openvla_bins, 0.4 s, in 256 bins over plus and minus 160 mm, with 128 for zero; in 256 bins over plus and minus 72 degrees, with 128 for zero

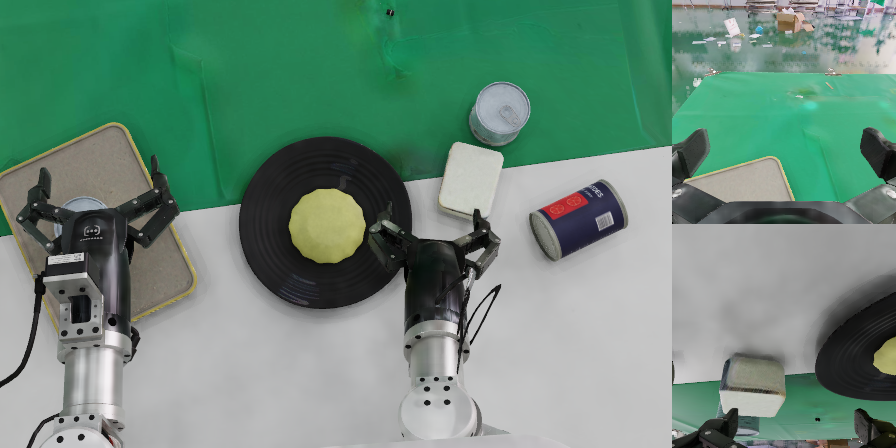R 127 -26 1154, 6 -67 74, -100 -8 1, 108. L -272 -82 1015, -10 -87 48, 99 -11 1, 119. Camera 1196, 0 -19 -98

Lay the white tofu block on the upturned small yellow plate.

146 125 129 126 130 137 232 128 128 128 128 128 128 255
